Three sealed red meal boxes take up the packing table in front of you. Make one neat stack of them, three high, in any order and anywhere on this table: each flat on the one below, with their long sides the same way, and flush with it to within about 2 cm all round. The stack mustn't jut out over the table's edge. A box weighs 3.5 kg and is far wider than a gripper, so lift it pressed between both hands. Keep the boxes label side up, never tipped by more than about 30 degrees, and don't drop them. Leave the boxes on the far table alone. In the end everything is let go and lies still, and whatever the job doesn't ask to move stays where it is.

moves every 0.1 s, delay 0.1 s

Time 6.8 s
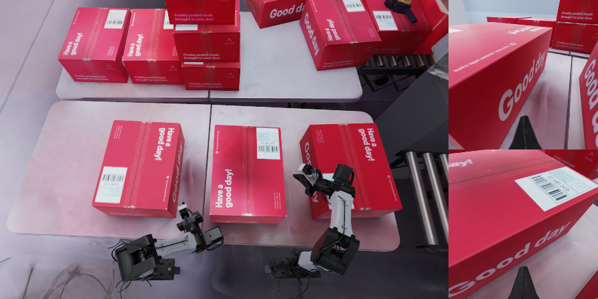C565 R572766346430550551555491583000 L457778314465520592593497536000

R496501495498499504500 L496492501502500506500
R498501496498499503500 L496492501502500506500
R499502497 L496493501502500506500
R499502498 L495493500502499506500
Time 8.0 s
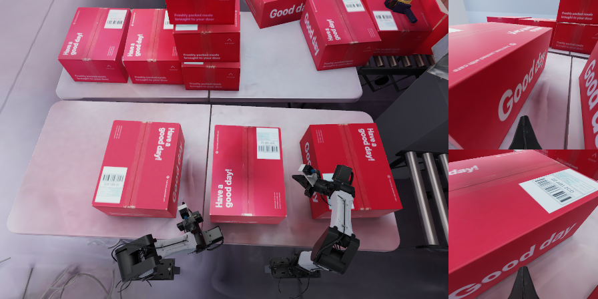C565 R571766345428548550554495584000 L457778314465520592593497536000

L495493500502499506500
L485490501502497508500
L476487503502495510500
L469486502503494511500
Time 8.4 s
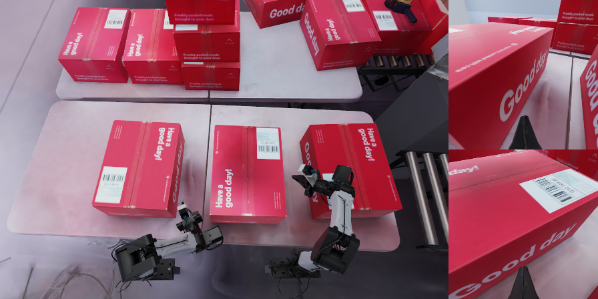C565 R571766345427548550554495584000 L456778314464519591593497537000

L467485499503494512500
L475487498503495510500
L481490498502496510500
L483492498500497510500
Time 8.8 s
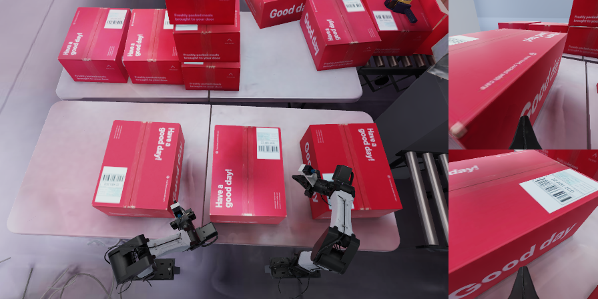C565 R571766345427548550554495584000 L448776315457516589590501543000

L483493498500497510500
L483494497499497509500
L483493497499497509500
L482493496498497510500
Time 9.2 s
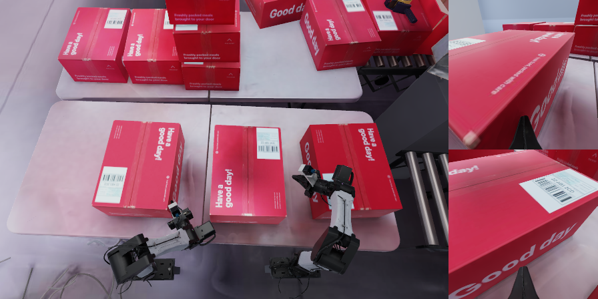C565 R571766345427548550554495584000 L445777315454516588589504546000

L478494494496496512500
L474495493495495514500
L470495492493494516500
L466495490492494518500
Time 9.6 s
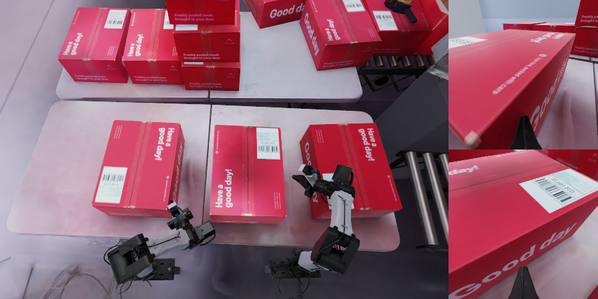C565 R571766345427548550554495584000 L445777315454516587589501546000

L463495489492494519500
L461494489492494519500
L458494488493493518500
L457494487493493517500
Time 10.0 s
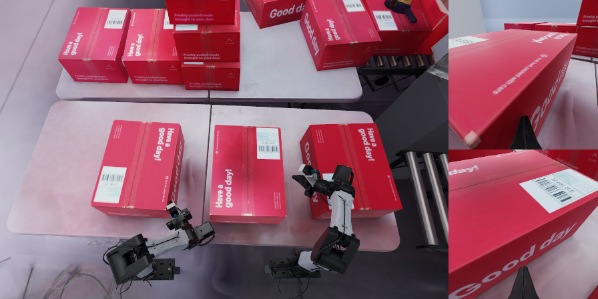C565 R571766345427548550554495584000 L444776314454516587588502547000

L459494488493493517500
L459494488494492517500
L458494488494491516500
L457493488494491516500
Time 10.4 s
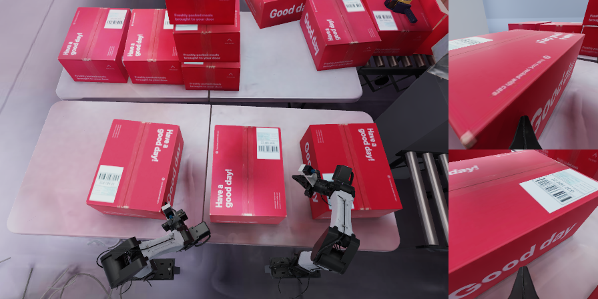C565 R571766345427548550554495584000 L439776313451516586587502549000

L455494487494491515500
L454493486494490515500
L457493487495490515500
L460493489495490515500
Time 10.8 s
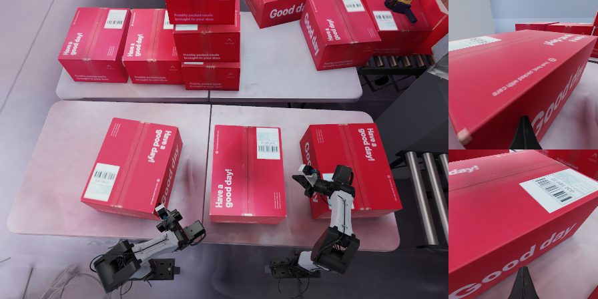C565 R571766345427548550554495584000 L433776312447516583584502553000

L460493488495490514500
L459493488495489513500
L461492488496489513500
L464492489496489513500
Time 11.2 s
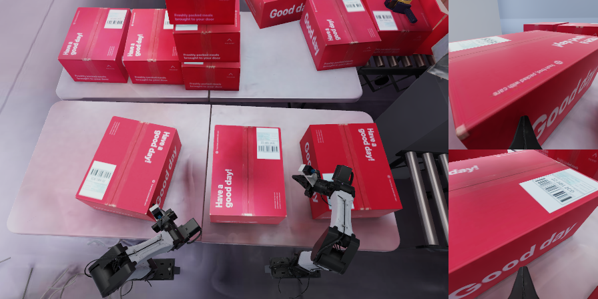C565 R571766345427548550554495584000 L427775311442516580581503559000

L464493489496488512500
L464492489496487511500
L463492489496487511500
L465491489497487510500
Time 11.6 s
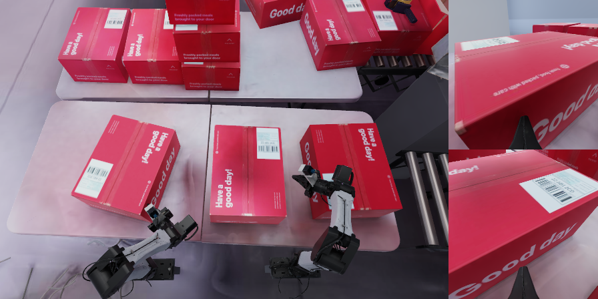C565 R571766345427548550554495584000 L422775311435515575576503565000

L466491489497487509500
L467491490497486509500
L468490491497486508500
L469489492497485508500
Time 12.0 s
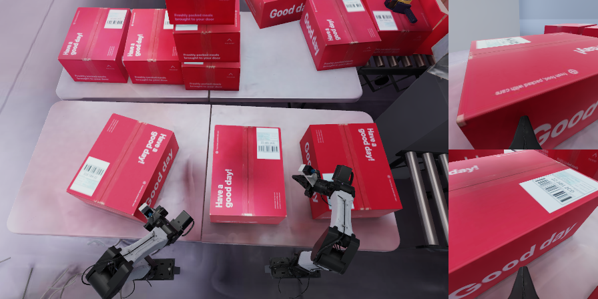C565 R571766345427548550554495584000 L416774311428515568569502572000

L470489493497485507500
L471488494498486507500
L472488495499486506500
L472487496500486506500
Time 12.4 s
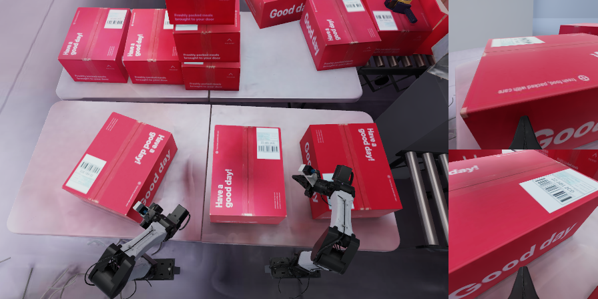C565 R571766345427548550554495584000 L410774311420516558559502580000

L473487497500486506500
L474487499500486506500
L476487501501486506500
L476487502502486505500
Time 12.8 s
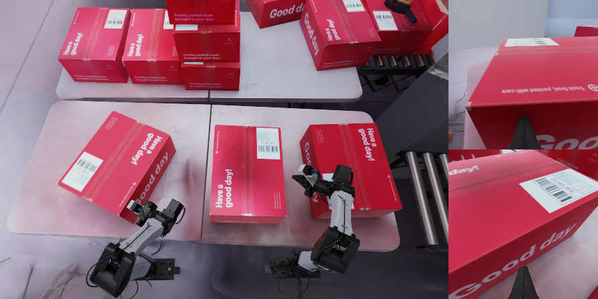C565 R571766345427548550554495584000 L404773311414516548549502587000

L476487503503486505500
L476486503504487504500
L476486504505487504500
L476486505505487504500
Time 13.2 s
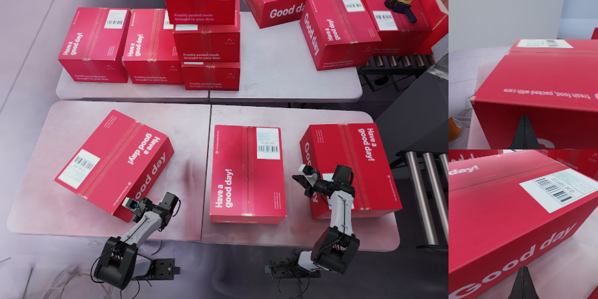C565 R571766345427548550554495584000 L399772313409516538539501592000

L476486506505487505500
L477486507505487505500
L480486507505489504500
L483486507506490504500
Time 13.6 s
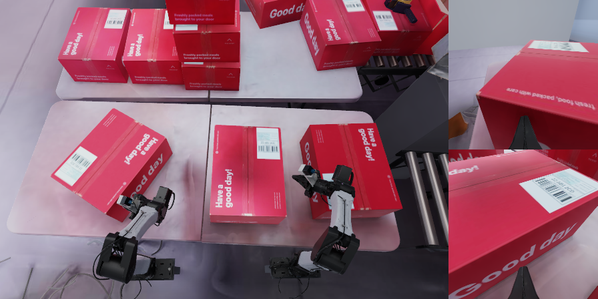C565 R571766345427548550554495584000 L394772314405515527528501596000

L485487507506492504500
L485487507506493504500
L485487507507493504500
L485487507507493504500
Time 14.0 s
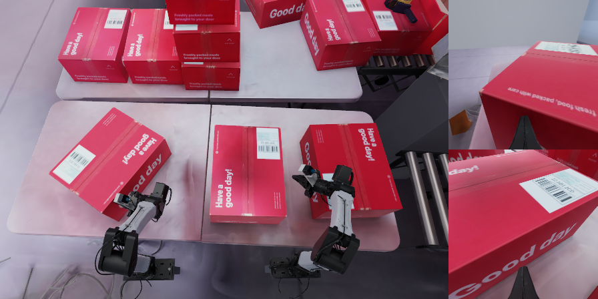C565 R571766345427548550554495584000 L391771315404515522522500598000

L487487507506493504500
L489487506505495504500
L492488506505496504500
L493488505505497504500
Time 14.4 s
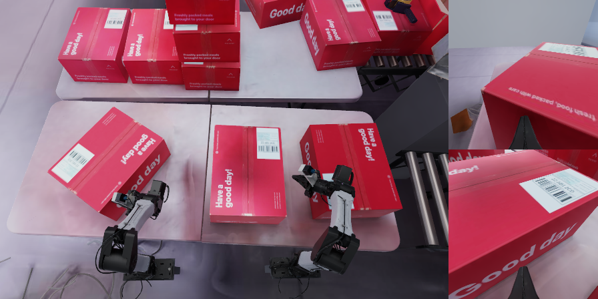C565 R571766345427548550554495584000 L389771316403515519519499598000

L494488505505497504500
L494488505505497504500
L494488505505497504500
L494488505505497504500
L494488505505497504500
R494510501500498500500 L497493503503498501500
R488519501500496500500 L500498501501499499500
R483529500500495500500 L504500498499501497500
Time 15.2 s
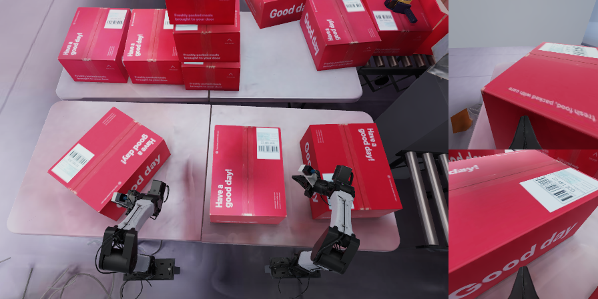C565 R570768345427548549554496584000 L389771316403515519518498598000

R480531500501494500500 L509503496496503496500
R482518501502494500500 L514505493495506495500
R485505504503495500500 L518504489494508495500
R487495504504495501500 L519503487495510495500
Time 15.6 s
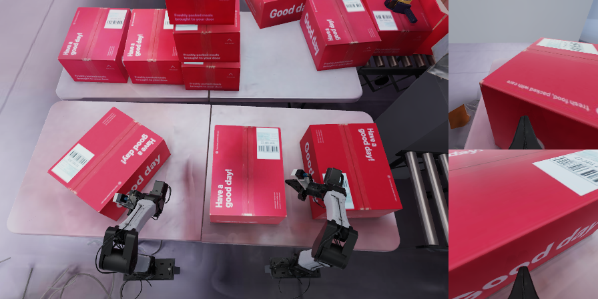C565 R565777343424548544549499587000 L391772316404519522522497598000

R486493502503495502500 L519504486496510495500
R485492501502495503500 L519505492497509492524
R484492501502495504500 L519507499497507490524
R481489500502494505500 L521508505498506486540
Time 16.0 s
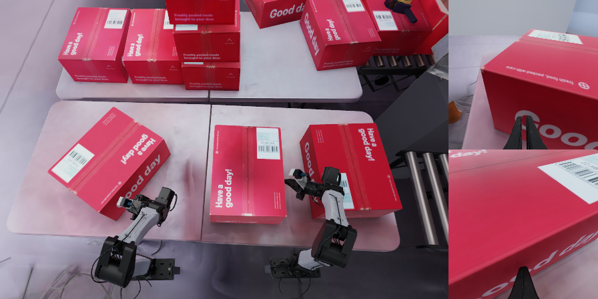C565 R563777343423547543547498588000 L398773314409525533532493594015

R477487498503492507500 L523507510500505483524
R473484497503491509500 L527504515501505480537
R469481495503490511500 L529504517502504479525
R465479494503488513500 L530504519501504478538
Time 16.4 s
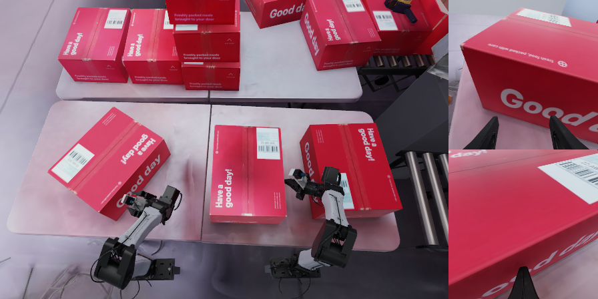C565 R563777343423547542547498588000 L405775318417540540537485592063

R461476492504487515500 L530505520500504478525
R457476494505486516500 L530506524500504478514
R453477496506484517500 L531508529499504479500
R450477496506483517500 L530508534500504479500
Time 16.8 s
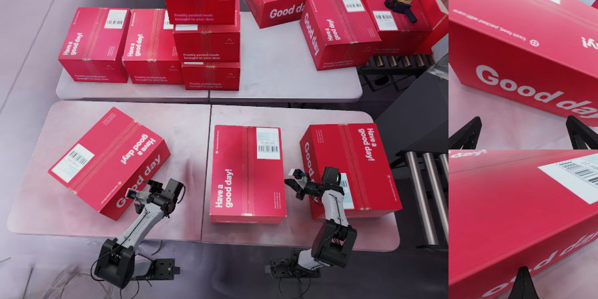C565 R563777344423547542547498588000 L414774326430556545535472589094

R447477495507481518500 L529507537501505479500
R449477494506482517500 L521505528500504484500
R449477493505482517500 L519503530501504485500
R449477493505482517500 L519502534501504485500
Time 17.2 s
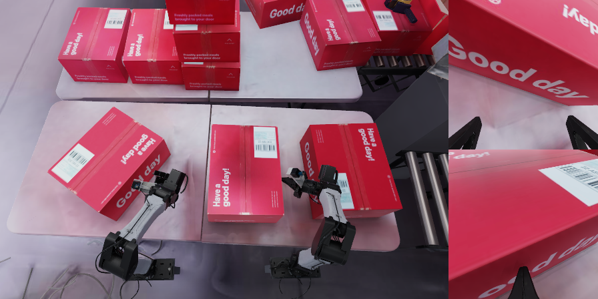C565 R560777345420544541544496590000 L422775335444567549532463587094

R450478492505482517500 L517501532501504487500
R449478491505481517500 L518499535502505487500
R448479491505481517500 L518498536503506487500
R449479490504481516500 L516497534503506488500
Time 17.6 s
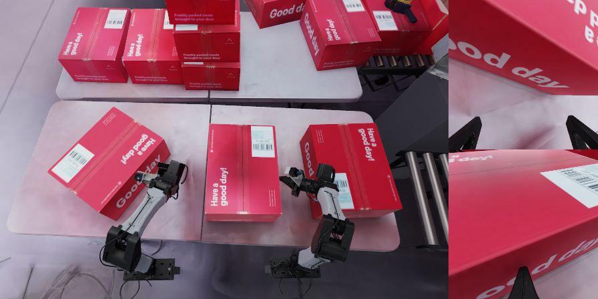C565 R557777347418541540541495591000 L427775345456573552529457585094

R448479490504481516500 L517495536504506487500
R448479490504481516500 L519494539505507487500
R450480489504481515500 L517494537505507488500
R449480489504481515500 L517492539506508488500
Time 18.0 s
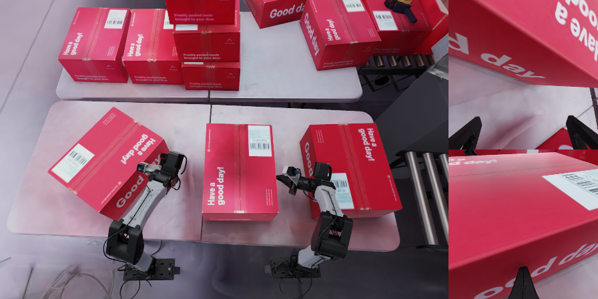C565 R554777348415537537538494592000 L432773356468575558527449581094

R500500500500500500500 L500500500500500500500
R500500500500500500500 L500500500500500500500
R499499499 L498502495
R497499498 L498498498
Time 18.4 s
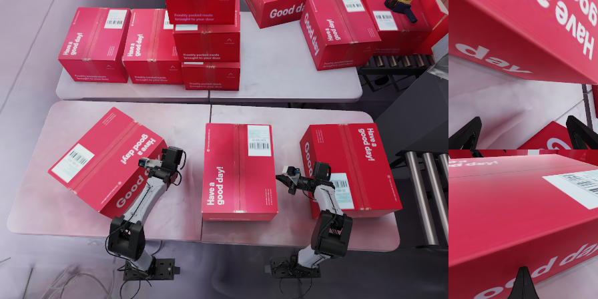C565 R554777348414536537538495592000 L434774360474576560526446580094

L498498498
L498498498
R494497498501498500500 L504495512502502495500
R489494497501497501500 L510492526505504489500
R489494497501497501500 L512491528505505488500
R486492495501496501500 L514490536507507486500
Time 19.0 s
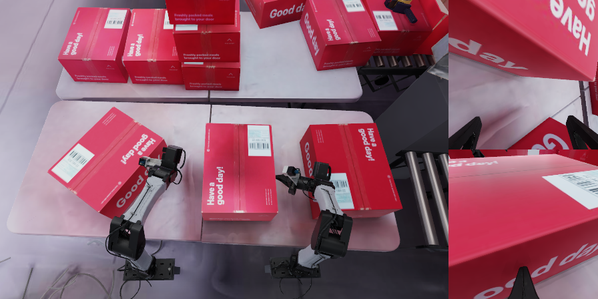C565 R554777348414536537538495592000 L436772362479576562524443578094

R483490494501495502500 L517491538507509484500
R482490493501495502500 L516492533506508487500
R479488492501494503500 L517488537508510486500
R476486491501493504500 L518485539509511485500
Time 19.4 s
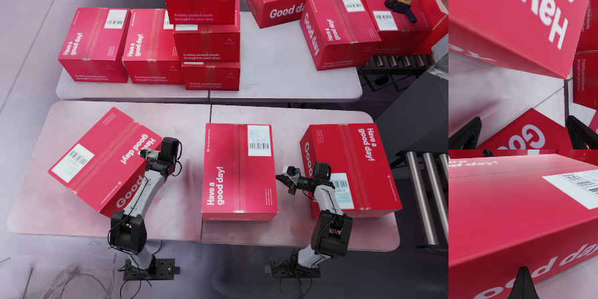C565 R554777348414536537538495592000 L439770372493574567520436574094

R476486491501492504500 L515486534508510488500
R473484489501491505500 L514483536510511488500
R470482488501490505500 L516480537511513487500
R470482488502490505500 L514483532509511489500
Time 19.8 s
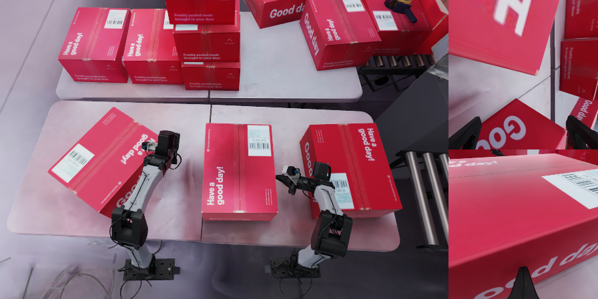C565 R554777348414536537538496592000 L443767380509570571517428568094

R467480487502489506500 L513478534511512488500
R463478485502488507500 L514475535512514488500
R460479486502487509500 L513470540515516487500
R458480487503485510500 L512467541517517487500
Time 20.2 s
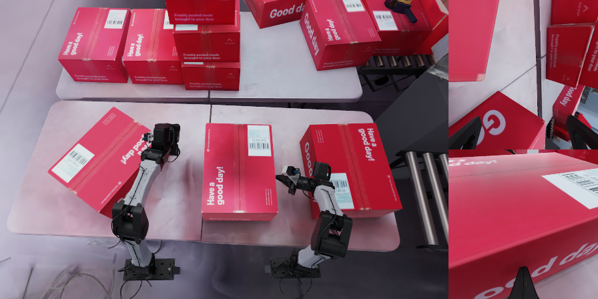C565 R554777348415537537538496592000 L445763390524562575513421560094

R455481488503484512500 L509468539518518488500
R453482488504483513500 L507468537519518489500
R451482488505482514500 L502471537520517492500
R500500500500500500500 L500500500500500500500
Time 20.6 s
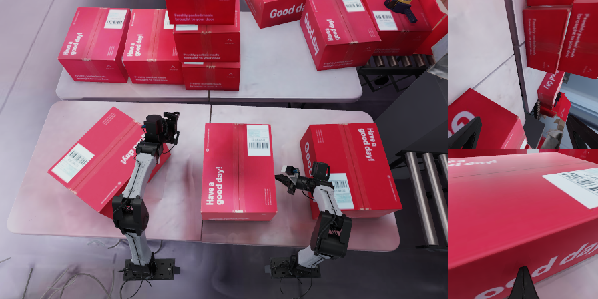C565 R553777348415538537538496592000 L446756401541547578510412547094

R500500500500500500500 L500500500500500500500
L501501496
L502490500
L501489501
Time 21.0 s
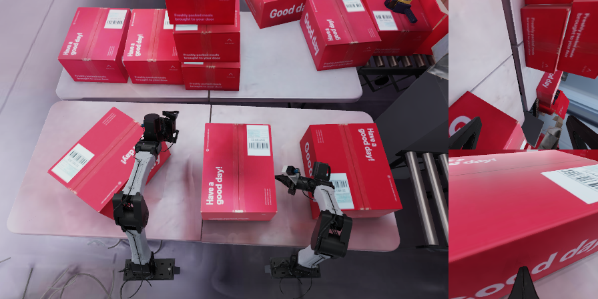C565 R554778348415538537539497592000 L445758402542547578510413548094

L501489501
R506489501501502499500 L499484511508503498500
R512479501501505499500 L497479521513505496500
R516472502503506497500 L496475529518508495500
R520465504506507495500 L492477534520509496500
R517467506508507491500 L489483533520510497500
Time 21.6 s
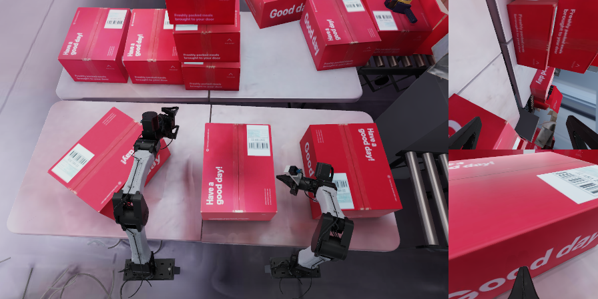C565 R557775348416538540542497591000 L444754407546538580508408539094

R515473507509507488500 L490484530521511498500
R513478509510508485500 L491482526522511499500
R513479512511508482500 L491479523523512500500
R514477515514510481500 L495491517519509501500
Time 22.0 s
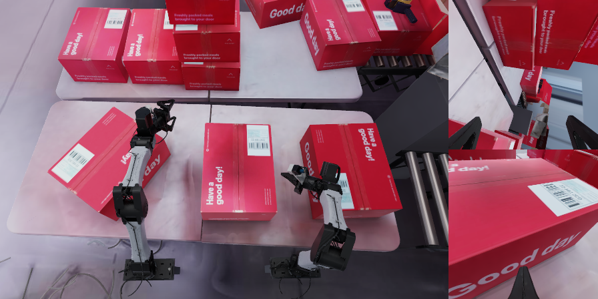C565 R560768348422542547546487588000 L440753415553524581506403525094

R515475518516510480500 L499504511514507501500
R514472519517511481500 L502517506509505501500
R512471519517511481500 L503529504506504501500
R509471518515512483500 L502537503503503501500
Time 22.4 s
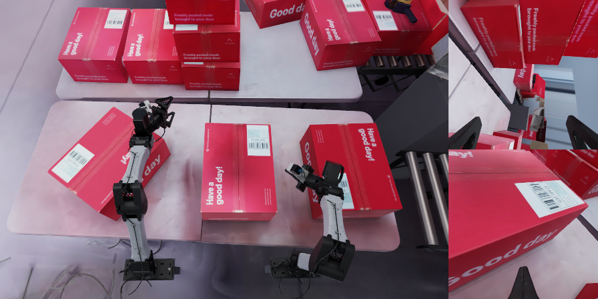C565 R563763351434548558549469582000 L439753419557514581506401513094

R506471516514513485500 L501540502503502501500
R501474513511513489500 L499529500502502501500
R496477511508513492500 L497518498502502501500
R491482507504514495500 L495509497502502501500
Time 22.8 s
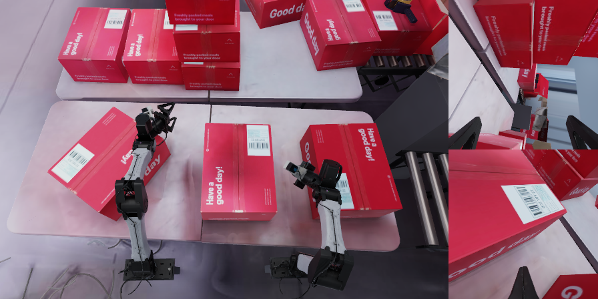C565 R562757354445550567550455574000 L439763418558515580506401514094

R487486505502514497500 L493507496
R485486503501515499500 L492507494501501501500
R485486502501515501500 L492504493
R486484501501516502500 L492503493500501500500
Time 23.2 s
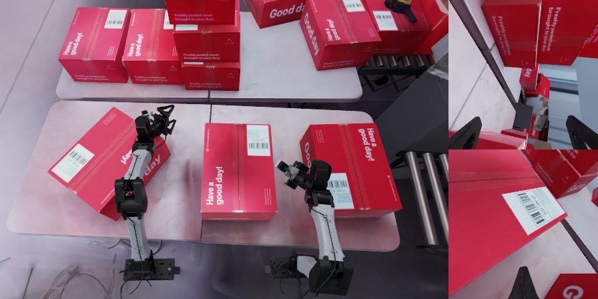C565 R555756353452553570554455571000 L438767417558517580506402517094

R487483500502517504500 L491500494499501500500
R488481500503517505500 L489501493497500499500
R488480499504517506500 L486506492495499499500
R489478499505517507500 L487506488495500499500
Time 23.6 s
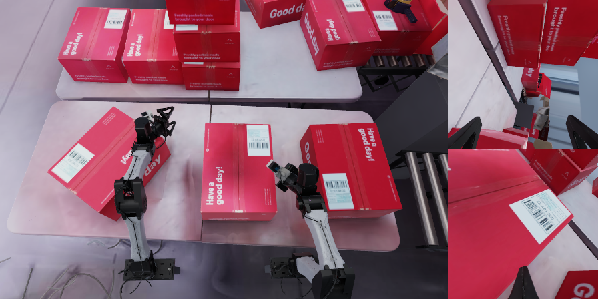C565 R548755351457554572561459568000 L437768416558518579505402518094

R489477498505518508500 L489506484496501499500
R490475497506518509500 L492506481496502499500
R491473497506518510500 L493507480496503499500
R492472497507518511500 L495508480497503499500
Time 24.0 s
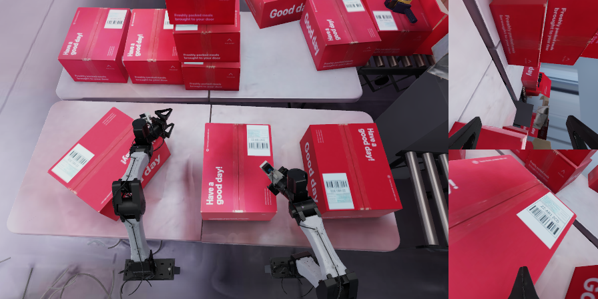C565 R541753348461553575570463561000 L436768413559518579505402519094

R493471496507518512500 L495509478496503499500
R494471494508518514500 L495511472494505499500
R495470494508518515500 L494511469493505499500
R496469493509518516500 L492511467493506498500
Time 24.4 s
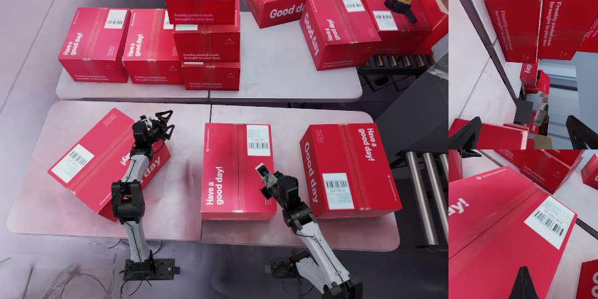C565 R535749344465550579578469554000 L437767410560516578506401515094

R497467493509517517500 L490511466493505498500
R500500500500500500500 L500500500500500500500
R500500500500500500500 L500500500
R501501502 L496501512
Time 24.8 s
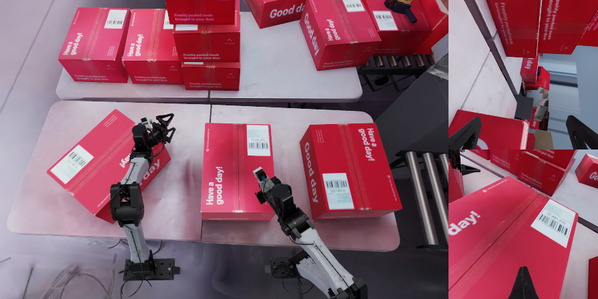C565 R532748340466547581583475549000 L438766407562515577506401515094

R498492500503501501500 L496504509
R499488501505501501500 L497507508
R501488502505502502500 L497510505
R501488503505502502500 L497509505
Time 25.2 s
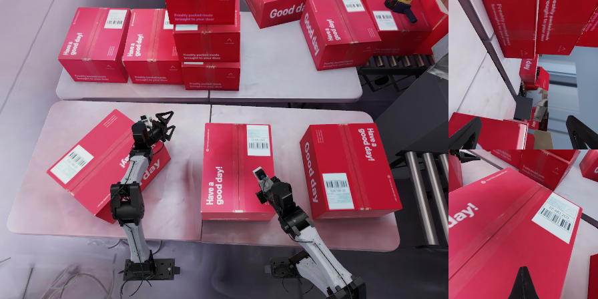C565 R532750340466550580583475551000 L438765408562515577506401515094

R501488503505502502500 L497507505
R501487503505502502500 L497506505
R501487503505502502500 L497506505
R501487503505502502500 L496509503499499500500
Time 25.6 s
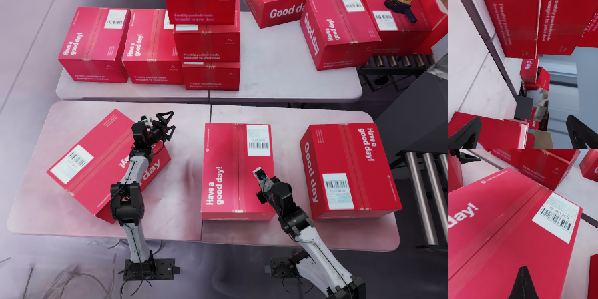C565 R532750340466550580583475551000 L438765408562516577506401515094

R501487503505502502500 L496511500498499499500
R501487503505502502500 L494513499496499499500
R501488503505502502500 L492514499496498499500
R500488502505501502500 L491517499495498500500
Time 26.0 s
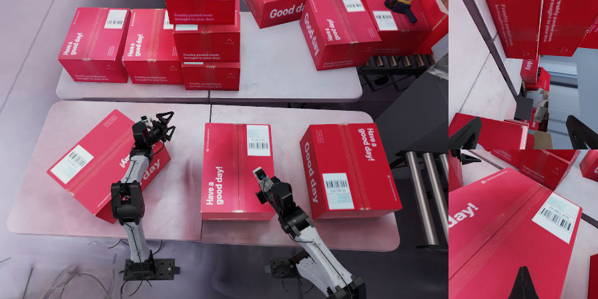C565 R532750340466550580583475551000 L438767409562516577506402516094

R500490502504501501500 L490520499494498500500
R501492502503501501500 L491522499493498500500
R501493502503501501500 L490524499492498500500
R501494502503501501500 L490524495492499500500
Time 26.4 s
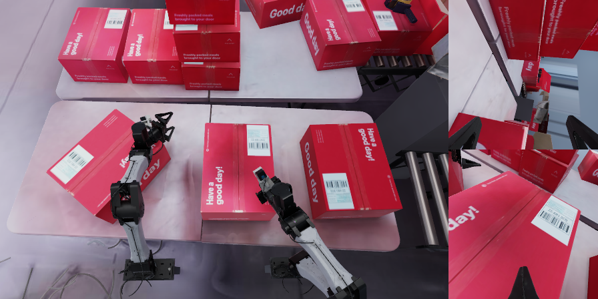C565 R532749340466548581583475550000 L437768409561517577505402518094

R501494502 L491523491493500500500
R501494502 L491523487493501500500
R501495502 L491523483494501500500
R501495502 L491523479493501500500
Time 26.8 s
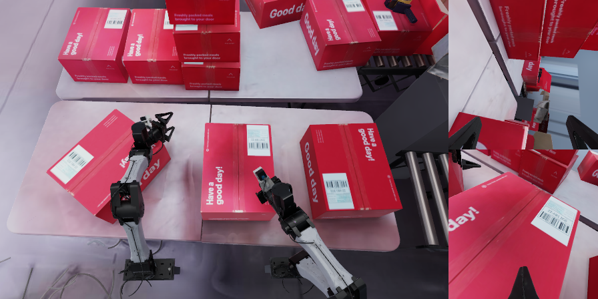C565 R532748340466548581583475550000 L437768409562517577506402517094

R501496502 L491524476492502499500
R501497502 L492526476491502499500
R501497502 L492526473489503499500
R501497502 L492527470487504498500
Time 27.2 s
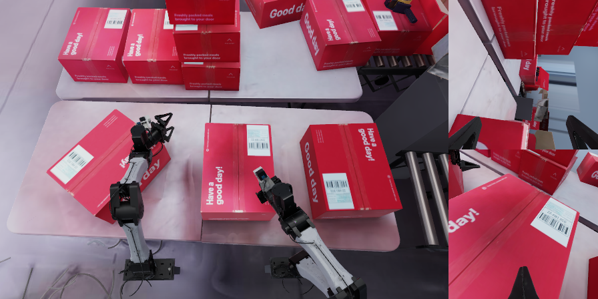C565 R532748340465547581583475550000 L437766407562513577507401511094

R501497501 L491527469486504498500
R501497501 L490527468486504497500
R501497501 L500500500500500500500
R501497501 L500500500
